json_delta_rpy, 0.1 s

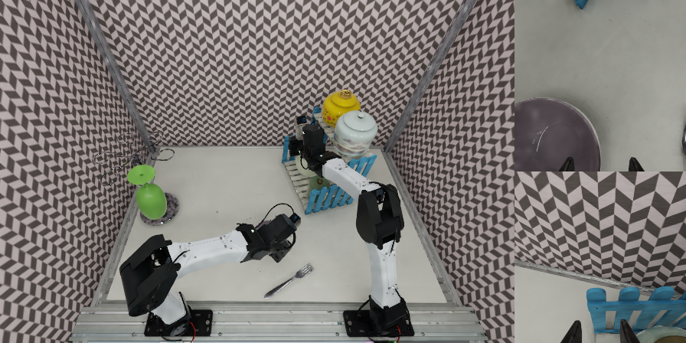R 612 -81 198, 89 24 -39, 26 -96 0, 29. L 222 -14 88, 42 -37 -83, -73 -68 -6, 40. Camera -130 65 882, 64 0 -77, 0 -100 0

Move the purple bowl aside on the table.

{"right": {"grip": 0.30}, "left": {"position": {"x": 1.4, "y": -0.1, "z": -6.3}}}
